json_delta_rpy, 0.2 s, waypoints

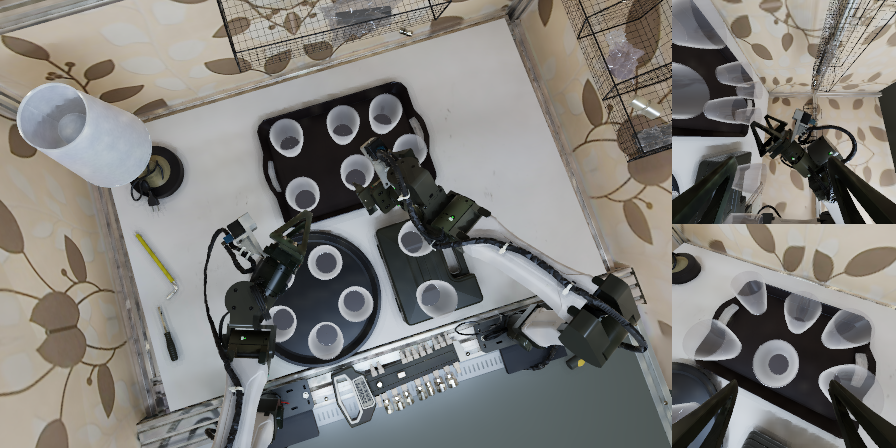R 426 -74 157, 66 28 -70, 39 -92 0, 95. L 352 97 244, 67 -73 -13, 5 -13 99, 95. Camera 254 64 974, 11 -3 -99, -29 -96 0

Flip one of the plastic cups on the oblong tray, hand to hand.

{"right": {"position": {"x": -2.8, "y": 6.2, "z": -2.7}, "rotation": {"roll": -0.1, "pitch": 1.6, "yaw": 0.9}}, "left": {"position": {"x": -3.3, "y": -19.3, "z": 25.4}, "rotation": {"roll": -10.2, "pitch": -1.7, "yaw": -2.5}}}
